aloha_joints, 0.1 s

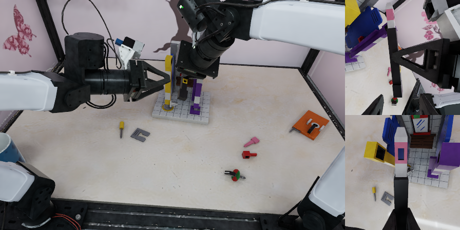R joints 47 94 87 -48 10 45, 313 -14 217, 51 30 -81, 6 -95 -31, 14. L joints -27 66 33 18 39 -48, 260 47 222, 38 -90 -21, -43 -38 82, 47. Camera -193 5 543, 72 2 -69, 5 -100 3
[-0.476, 1.153, 0.572, 0.319, 0.675, -0.835, 0.50, 0.813, 1.639, 1.512, -0.835, 0.168, 0.792, 0.15]

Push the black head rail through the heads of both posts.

[-0.477, 1.152, 0.566, 0.316, 0.678, -0.835, 0.50, 0.817, 1.633, 1.548, -0.771, 0.218, 0.837, 0.00]
